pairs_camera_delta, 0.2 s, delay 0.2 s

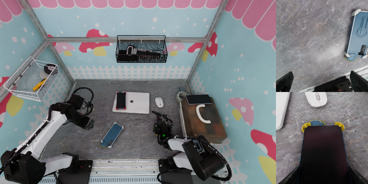R 178 250 921, 9 -17 98, 99 10 -8, 79. L -334 203 782, 7 51 86, 91 33 -26, 100. Camera 896, 1 -63 -78

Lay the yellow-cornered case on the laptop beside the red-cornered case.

R: position x=-19 y=-80 z=-72 rotation rx=+16.8 ry=-9.4 rz=+19.0 grip=-11 | L: position x=+0 y=+0 z=+0 grip=-1
